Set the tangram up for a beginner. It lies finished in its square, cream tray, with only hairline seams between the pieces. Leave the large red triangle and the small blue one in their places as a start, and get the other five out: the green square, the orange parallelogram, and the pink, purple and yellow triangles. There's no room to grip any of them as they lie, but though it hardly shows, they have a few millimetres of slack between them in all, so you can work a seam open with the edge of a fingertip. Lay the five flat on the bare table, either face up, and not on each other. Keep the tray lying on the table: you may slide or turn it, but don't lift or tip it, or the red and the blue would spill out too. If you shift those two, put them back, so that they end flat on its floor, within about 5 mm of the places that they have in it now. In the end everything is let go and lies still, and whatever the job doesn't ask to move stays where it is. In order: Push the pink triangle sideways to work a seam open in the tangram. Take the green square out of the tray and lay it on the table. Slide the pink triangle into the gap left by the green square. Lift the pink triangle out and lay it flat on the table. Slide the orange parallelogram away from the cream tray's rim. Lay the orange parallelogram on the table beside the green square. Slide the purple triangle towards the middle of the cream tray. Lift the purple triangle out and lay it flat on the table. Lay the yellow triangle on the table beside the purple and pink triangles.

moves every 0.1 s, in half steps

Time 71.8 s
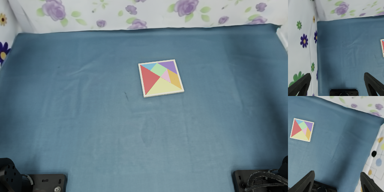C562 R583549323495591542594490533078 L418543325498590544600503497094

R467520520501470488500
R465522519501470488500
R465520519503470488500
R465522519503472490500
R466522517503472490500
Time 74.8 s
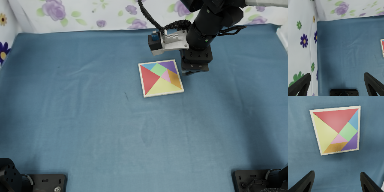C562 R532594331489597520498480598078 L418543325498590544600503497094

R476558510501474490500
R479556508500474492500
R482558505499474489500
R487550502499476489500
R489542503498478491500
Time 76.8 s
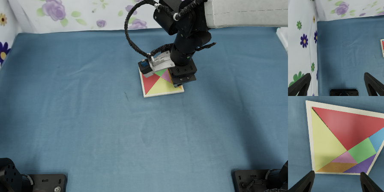C562 R528611332494599513475486596078 L418543325498590544600503497094

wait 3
R496504493
R493506488
R490508483
R490510483498500499500
R492508485
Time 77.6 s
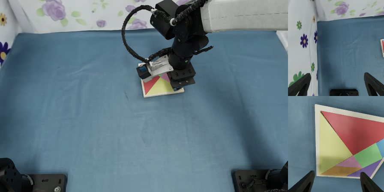C562 R526612329495599512472487595078 L418543325498590544600503497094

R493506490
R498510493498506499500
R499510496498506499500
R501508498498506499500
R500506500498506499500
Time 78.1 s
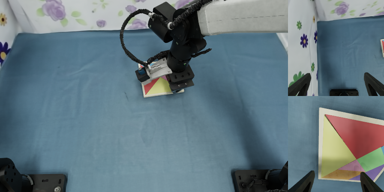C562 R526614328496599511472488595078 L418543325498590544600503497094

R500502500500506500500
R498502501500506500500
R498500501501506502500
R498500501501506502500
hold
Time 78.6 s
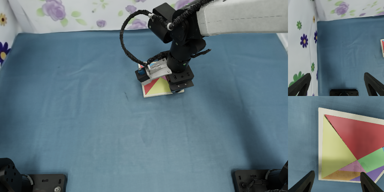C562 R526614328496599511473489596078 L418543325498590544600503497094

hold
hold
hold
hold
hold
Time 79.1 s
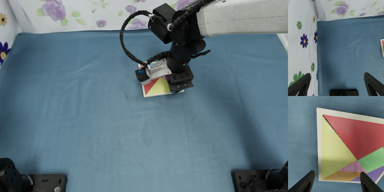C562 R526615328496599511474488596078 L418543325498590544600503497094

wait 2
R500502500498502499500
R501508498
R502508499497502497500
R502514499
R503520497495502496500
R503524497493502496500
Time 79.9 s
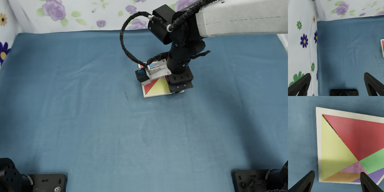C562 R526615328497599511475489596078 L418543325498590544600503497094

R503520497495502496500
R502514499
R500508500
R500508500
R502508501
R502508499
R502506499
R502506499
R502504499
R500504500
R500504500
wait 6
R501508502499500498495
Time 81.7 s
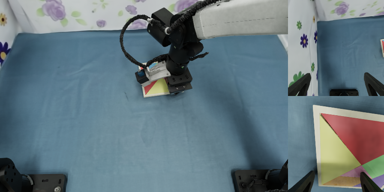C562 R526617328498600509476490597077 L418543325498590544600503497094

R500514506497500497495
R502514501497498497494
R505514491497498497494
R509514484499498498494
R509514482499498498494
